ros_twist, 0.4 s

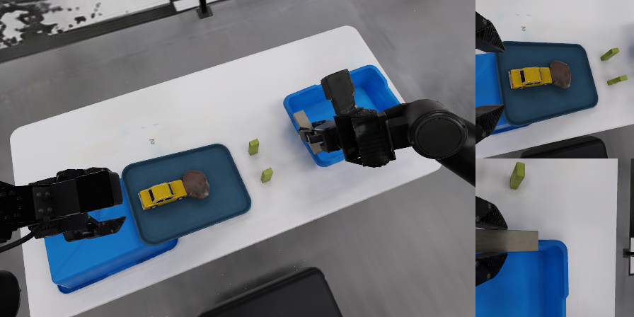R 483 -242 141, 53 2 -85, 4 -100 0, 30. L 428 220 280, 18 -29 -94, -97 13 -22, 65. Camera 237 48 817, 33 -12 -94, -35 -94 0

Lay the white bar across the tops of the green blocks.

right_twist: {linear: {x: -0.007, y: 0.116, z: -0.007}, angular: {x: 0.00, y: 0.00, z: 0.00}}
right_gripper: {position: 0.000}
left_twist: {linear: {x: 0.000, y: 0.000, z: 0.000}, angular: {x: 0.00, y: 0.00, z: 0.00}}
left_gripper: {position: 0.066}
